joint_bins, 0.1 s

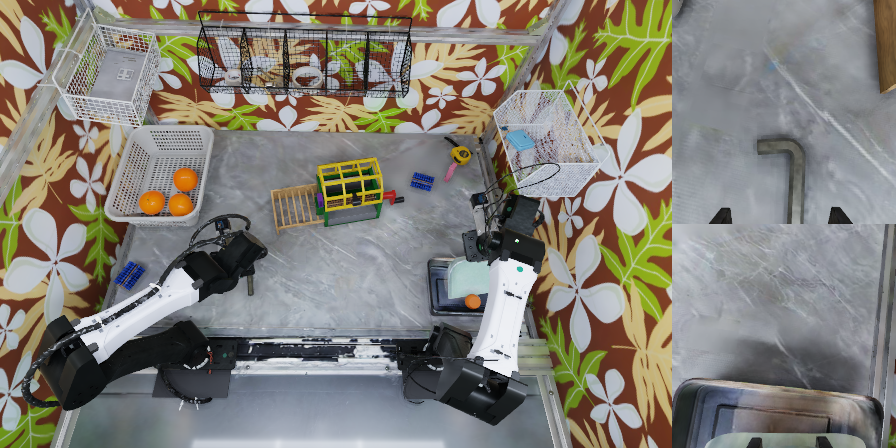R joints -23 58 63 -65 -7 -31, 227 -378 212, 50 -8 -86, 13 -98 17, 24. L joints -43 59 40 -47 -31 -50, 223 214 123, 61 14 -78, 20 -98 -2, 45. Camera -161 -26 981, 49 -2 -87, 0 -100 2

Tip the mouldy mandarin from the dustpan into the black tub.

124 125 126 128 125 126 0 128 128 128 128 128 128 127
